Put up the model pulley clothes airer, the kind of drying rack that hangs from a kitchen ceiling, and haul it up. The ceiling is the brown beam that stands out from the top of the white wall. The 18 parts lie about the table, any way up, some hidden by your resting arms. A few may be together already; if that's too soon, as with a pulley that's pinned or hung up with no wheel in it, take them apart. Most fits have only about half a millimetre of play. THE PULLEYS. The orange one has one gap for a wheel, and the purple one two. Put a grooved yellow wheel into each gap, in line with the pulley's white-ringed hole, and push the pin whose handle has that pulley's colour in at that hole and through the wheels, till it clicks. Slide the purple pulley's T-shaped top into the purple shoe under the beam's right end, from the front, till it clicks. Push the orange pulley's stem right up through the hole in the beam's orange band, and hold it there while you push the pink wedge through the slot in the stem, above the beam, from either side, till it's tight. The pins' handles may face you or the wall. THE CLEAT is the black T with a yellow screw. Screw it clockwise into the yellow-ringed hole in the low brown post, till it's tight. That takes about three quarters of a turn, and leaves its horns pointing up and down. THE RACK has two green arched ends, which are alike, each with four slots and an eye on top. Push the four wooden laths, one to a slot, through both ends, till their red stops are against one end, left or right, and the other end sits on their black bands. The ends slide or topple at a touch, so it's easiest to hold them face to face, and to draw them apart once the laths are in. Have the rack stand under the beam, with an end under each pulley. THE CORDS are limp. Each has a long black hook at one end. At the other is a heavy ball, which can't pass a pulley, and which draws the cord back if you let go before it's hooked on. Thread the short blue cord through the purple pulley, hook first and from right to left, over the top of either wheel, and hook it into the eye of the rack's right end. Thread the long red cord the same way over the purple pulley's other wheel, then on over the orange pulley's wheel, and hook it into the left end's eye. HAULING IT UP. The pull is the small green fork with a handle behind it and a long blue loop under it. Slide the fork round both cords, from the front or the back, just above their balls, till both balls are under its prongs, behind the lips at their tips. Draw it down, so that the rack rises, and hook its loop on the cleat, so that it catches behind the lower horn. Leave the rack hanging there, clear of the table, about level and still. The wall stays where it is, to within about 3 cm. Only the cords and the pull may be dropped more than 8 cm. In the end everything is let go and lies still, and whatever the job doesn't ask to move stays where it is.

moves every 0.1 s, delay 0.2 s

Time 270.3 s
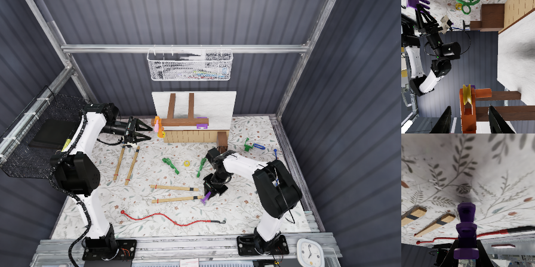C551 R509716326463588471570505429018 L451654372595530502499498600040

R504499490495499498490
R503499494
R502500496
hold
hold
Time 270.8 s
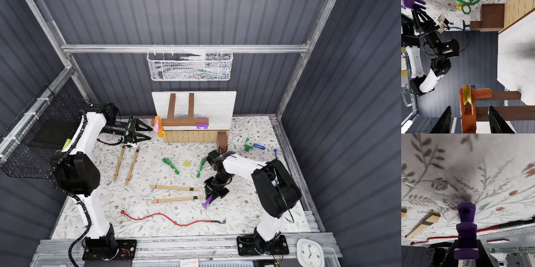C551 R510716322465587465570499429018 L451654372595530502499498600040

hold
R500502501
R500503501
R500505501
R500505501
R499505502
R498504504
R497503505503501501490
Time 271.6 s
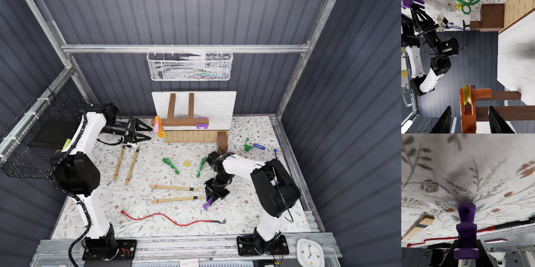C551 R511717321466586463571497429018 L451654372595530502499498600040

R497502505503501501490
R497502505
R497501506
R497500506
R498500505
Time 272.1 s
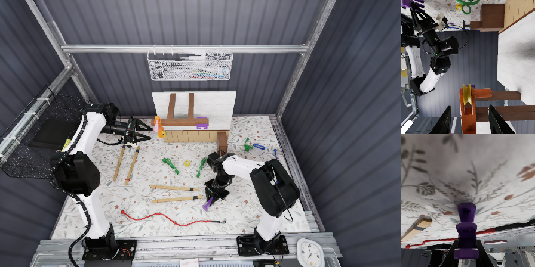C551 R511718321466587463571498429018 L451654372595530502499498600040

R499500504
R499500504
R499500504
R499500504
R499500503
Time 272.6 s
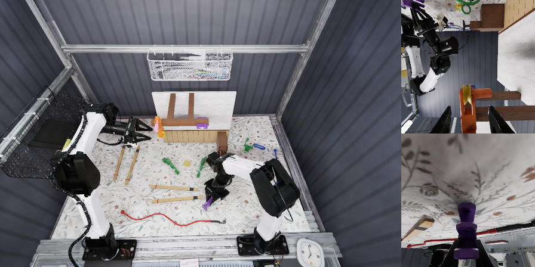C551 R511718321466587464570498429018 L451654372595530502499498600040

R499500503
R499500503502499501516
R499500503501499501516
R500500502501499501514
R502499498
R503499497
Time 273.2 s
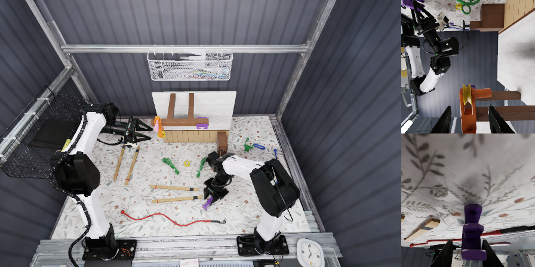C551 R510718323464587466570501429032 L451654372595530502499498600040

R503499496
R503499497
R503498497
R505495499
R505492502
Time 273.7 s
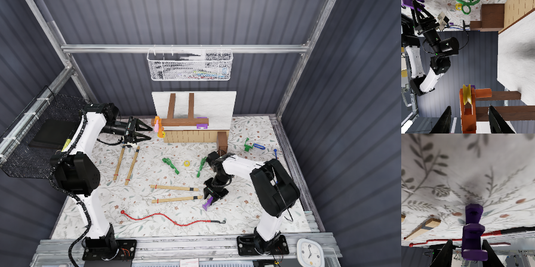C551 R510718322465587465571501429032 L451654372595530502499498600040

R506485507
R507479511
R510471513
R513465513
R518464511509494502520
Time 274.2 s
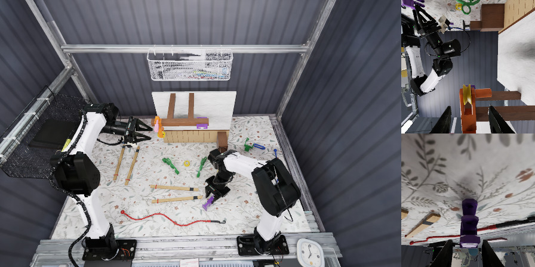C551 R512715324465586464571499429032 L451654372595530502499498600040

R522466508517486504520
R522477502524480505510
R520487500528476506500
R517499498529474506500
R514504503531474507500
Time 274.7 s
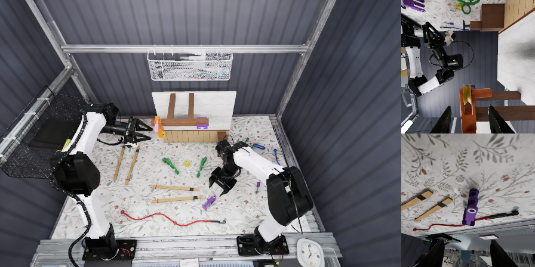C551 R519702327464590477580517442052 L451654372595530502499498600040

R511505512533473507500
R509504519535473507500
R508504525536473506500
R507503530538473504500
R507502535539473502500
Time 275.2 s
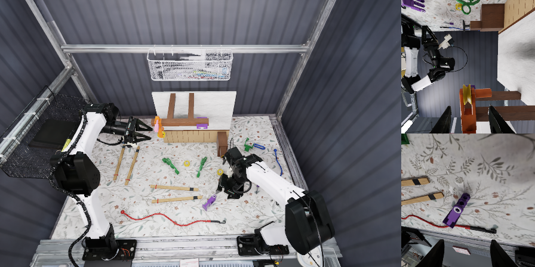C551 R525705325462592495591536478052 L451654372595530502499498600040

R506500540540473499500
R507498546540473496500
R508496550540474494500
R508496555541474494500
R506497558542474494500
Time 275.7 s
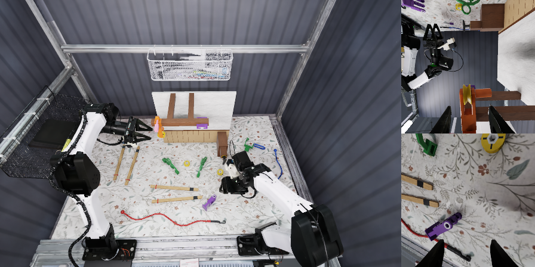C551 R530708334462591517591534522052 L451654372595530502499498600040

R504501559541475493500
R503504561541476492500
R497510554534481494500
R492512548528486496500
R487509541521492499500
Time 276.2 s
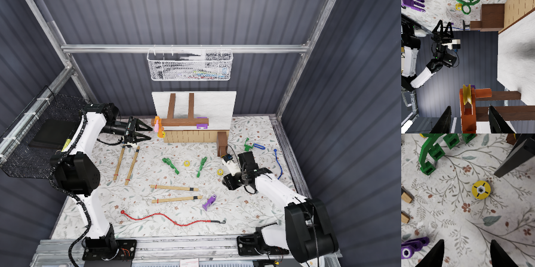C551 R534713347462585536583515554052 L451654372595530502499498600040

R488506536517496501500
R490498529515499502500
R492493522513500502500
R494490517511500502500
R495490515509500502500
